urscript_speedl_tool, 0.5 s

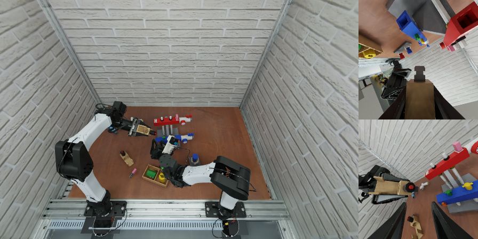R -115 684 416, -38 6 92, 68 70 23, 47. L -177 661 471, 89 46 -3, 27 -45 85, 37. Camera 889, 0 77 64, 100 0 0

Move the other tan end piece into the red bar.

speedl(in_tool([0.035, -0.054, 0.033, 0.12, 0.03, 0.58]), a=5) # right
rq_move(119) # right
speedl(in_tool([0.000, -0.001, 0.004, -0.05, -0.12, -0.40]), a=5) # left
rq_move(255) # left
